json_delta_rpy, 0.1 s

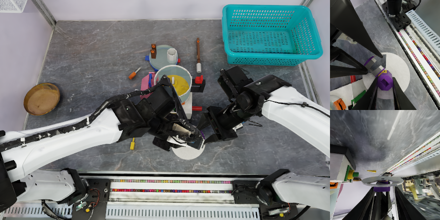R 158 -95 113, -28 60 -75, -94 -34 8, 41. L 148 -42 107, -11 -63 -77, -89 41 -20, 29. Camera 5 -2 693, 38 3 -92, 1 -100 -3

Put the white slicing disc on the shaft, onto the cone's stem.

{"right": {"position": {"x": 0.3, "y": -0.3, "z": 1.8}, "rotation": {"roll": 0.1, "pitch": -0.1, "yaw": -0.2}, "grip": 0.44}, "left": {"grip": 0.19}}
